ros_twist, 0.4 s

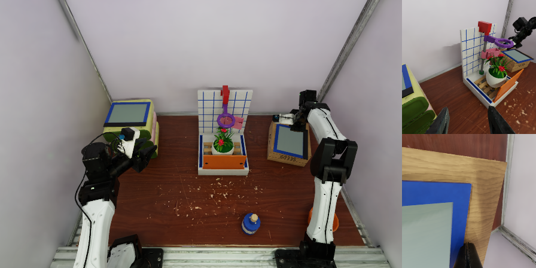R 574 -386 105, 45 -8 -89, 88 -15 45, 0. L 304 248 307, 79 -58 -21, -59 -81 0, 46. Camera -117 54 883, 63 2 -78, 1 -100 -1

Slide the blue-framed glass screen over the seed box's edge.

right_twist: {linear: {x: -0.011, y: 0.003, z: 0.010}, angular: {x: 0.00, y: 0.01, z: 0.00}}
right_gripper: {position: 0.000}
left_twist: {linear: {x: 0.000, y: 0.000, z: 0.000}, angular: {x: 0.00, y: 0.00, z: 0.00}}
left_gripper: {position: 0.046}
